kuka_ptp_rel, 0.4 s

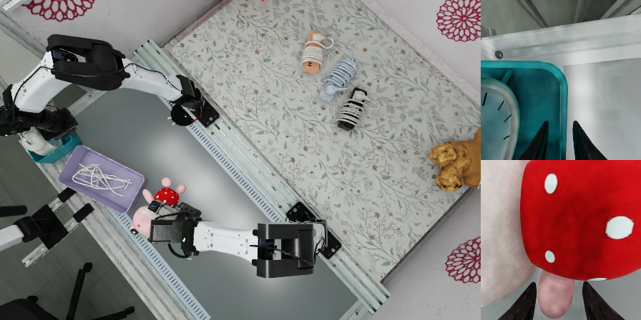R joints 135 114 74 -28 10 25, -296 28 15, -13 38 -92, 95 32 -1, 49. L joints 155 121 94 -54 7 73, -387 504 38, -6 17 -98, 99 -13 -9, 27. Camera -120 -74 864, 11 13 -99, 74 -67 0

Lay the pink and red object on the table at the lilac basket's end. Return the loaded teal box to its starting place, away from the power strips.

R: PTP_REL {A1 0.97, A2 -4.41, A3 1.18, A4 -6.08, A5 0.59, A6 1.08}
R: GRIP(50.4)
L: PTP_REL {A1 -0.53, A2 -2.25, A3 3.67, A4 -5.71, A5 -0.01, A6 -0.51}
